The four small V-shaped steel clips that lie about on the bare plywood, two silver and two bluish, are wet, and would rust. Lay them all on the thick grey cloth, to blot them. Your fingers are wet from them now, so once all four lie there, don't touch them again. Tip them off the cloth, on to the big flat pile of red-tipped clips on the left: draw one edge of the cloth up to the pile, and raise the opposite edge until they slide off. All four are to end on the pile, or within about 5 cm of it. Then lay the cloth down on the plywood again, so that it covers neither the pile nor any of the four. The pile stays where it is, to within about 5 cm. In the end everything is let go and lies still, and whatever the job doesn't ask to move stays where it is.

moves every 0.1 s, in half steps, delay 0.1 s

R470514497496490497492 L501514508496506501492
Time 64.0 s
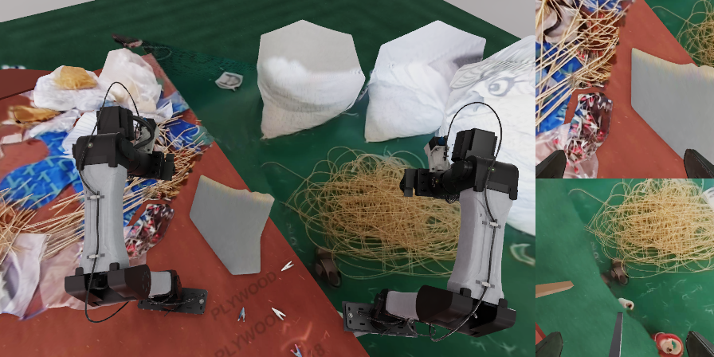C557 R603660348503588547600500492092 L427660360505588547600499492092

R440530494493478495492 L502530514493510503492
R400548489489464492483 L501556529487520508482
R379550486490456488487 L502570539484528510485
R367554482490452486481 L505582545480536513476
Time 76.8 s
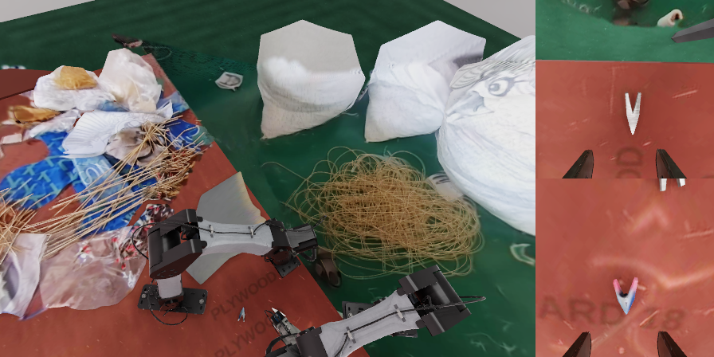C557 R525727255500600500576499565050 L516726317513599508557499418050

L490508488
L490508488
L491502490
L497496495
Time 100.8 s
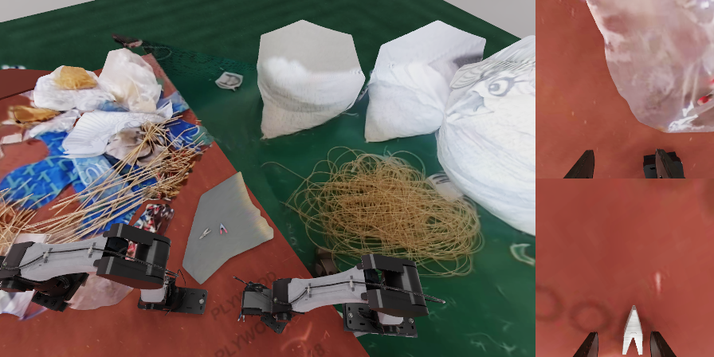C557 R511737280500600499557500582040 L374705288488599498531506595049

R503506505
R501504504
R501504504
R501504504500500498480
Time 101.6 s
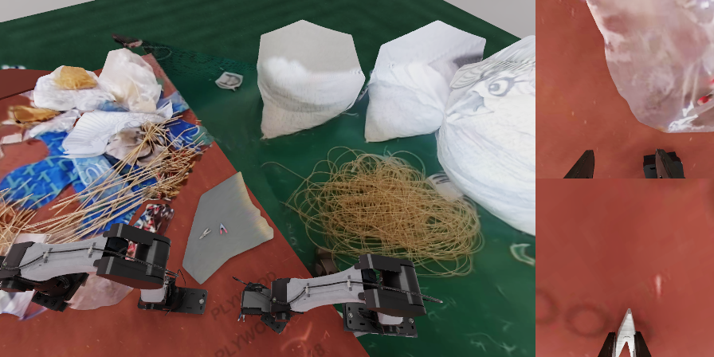C557 R512737281501600499557500582013 L374705288488599498531506595049

R502500502500500498488
R499468508502502500488
R496436513502504500488
R473392540503508507490
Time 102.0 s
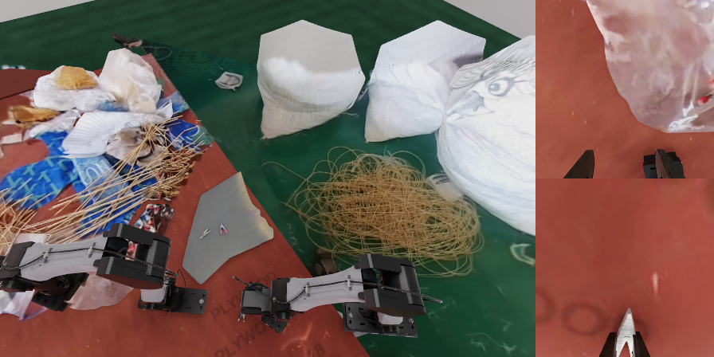C557 R515736281507600499557497582013 L374705288488599498531506595049

R437356562505508519490
R408364600509520534490
R400390623513528541490
R408430639514532535490
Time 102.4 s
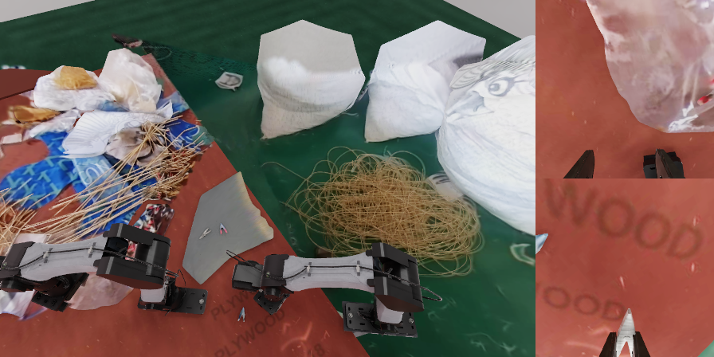C557 R504719295497600500567502575013 L374705288488599498531506595049

R413458642514530527490
R411482643510528522490
R411486645510528522490
R406480647512528524490
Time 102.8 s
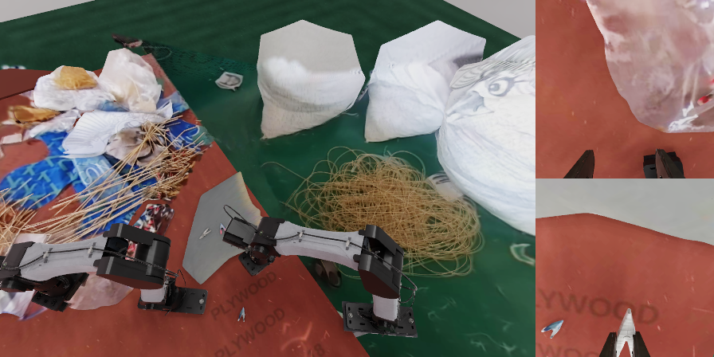C557 R491717320486599506579507561013 L374705288488599498531506595049

R405474644512526526490
R410476637512530526490
R416480628511534528490
R430486606508530526490
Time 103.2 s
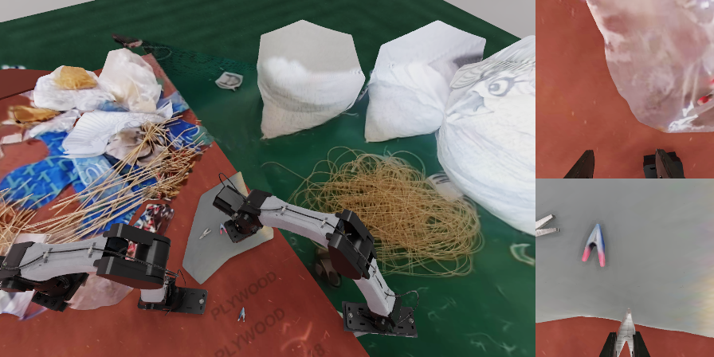C557 R477718343476596515586514550013 L374705288488599498531506595049

R441488587507528521490
R449494573504520515490
R451500565504514513490
R463512549502512511490
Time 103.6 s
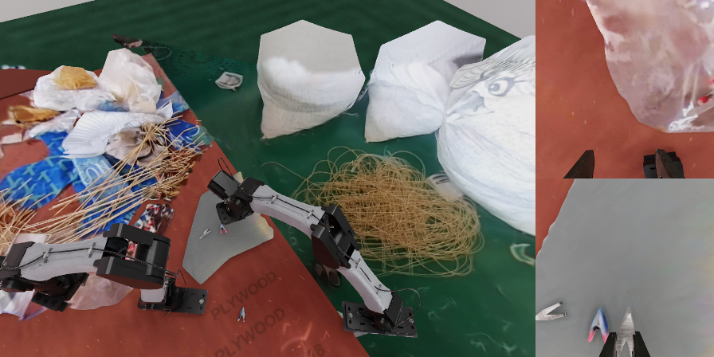C557 R468720357470593520589519542013 L374705288488599498531506595049

R476520535501510508490
R483506519501508508490
R482486513503506509490
R482472509502506511521
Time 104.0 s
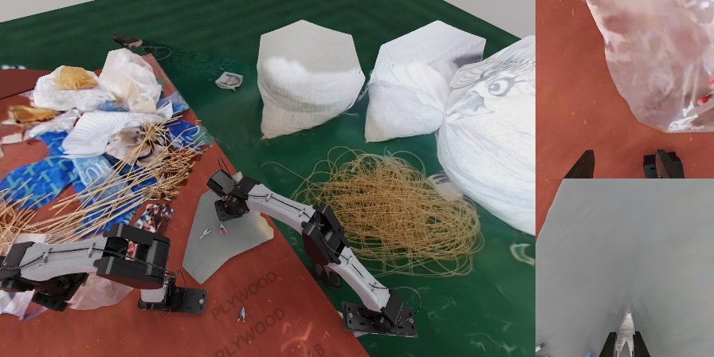C557 R468727360471594520590519539013 L374705288488599498531506595049

R483472507502504511521
R485476506503504509516
R485476506501504508500
R487476504501504506500
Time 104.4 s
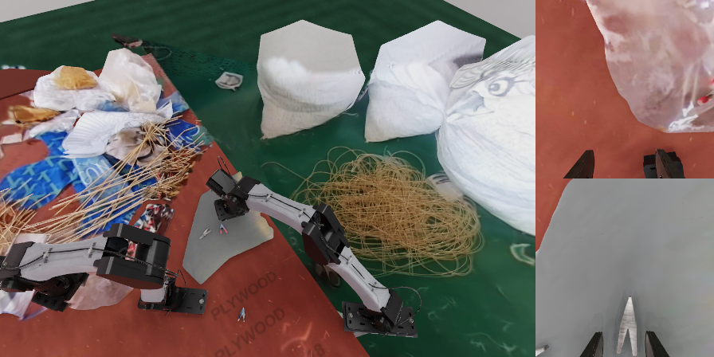C557 R466725361470593521590521539033 L374705288488599498531506595049

R491484503
hold
R503508494
R503508496
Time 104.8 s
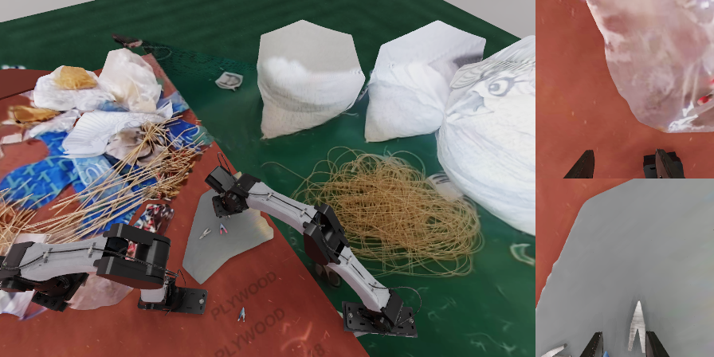C557 R465722362468592522590522537033 L374705288488599498531506595049

R503506496
R500504498
hold
hold
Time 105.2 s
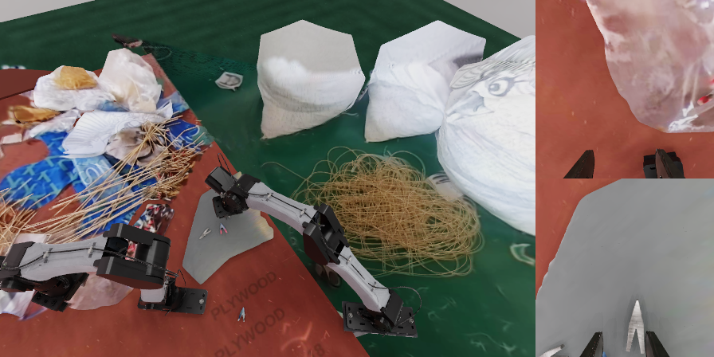C557 R466723362469592522590522537033 L374705288488599498531506595049

hold
R498496500
R498496500
R498496500
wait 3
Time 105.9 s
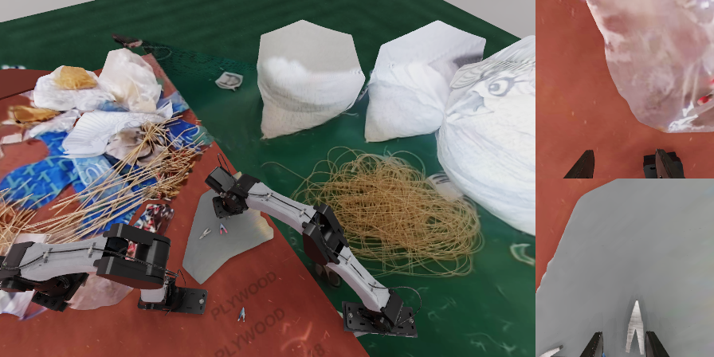C557 R465723362468592522590522537033 L374705288488599498531506595049

hold
R505476481505482495500
R511454461508466487500
R517446438515436480500
R508430416521410481500
R510426394525388482505
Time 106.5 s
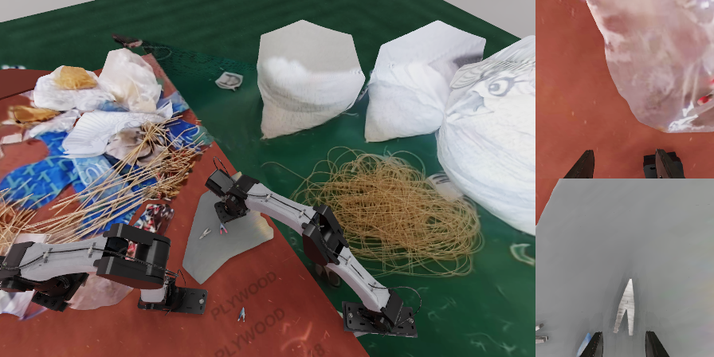C557 R469724355476596516582511556033 L374705288488599498531506595049

R518432383526376478505
R527448375527370474506
R534464368525368472500
R539472365523366471500
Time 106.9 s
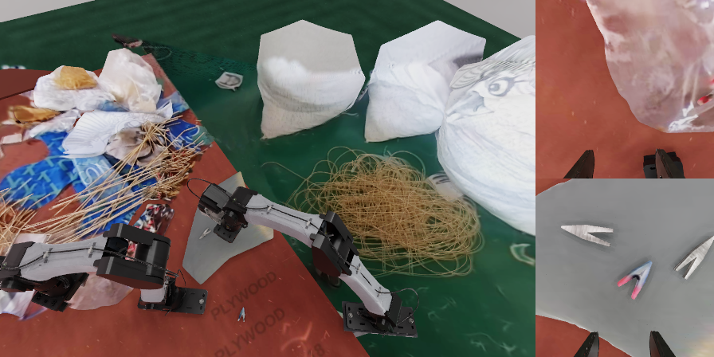C557 R472719334481598510534497594040 L374705288488599498531506595049

R540472369520366475500
R539468375517366481505
R541468377513364484505
R540472383511364486505
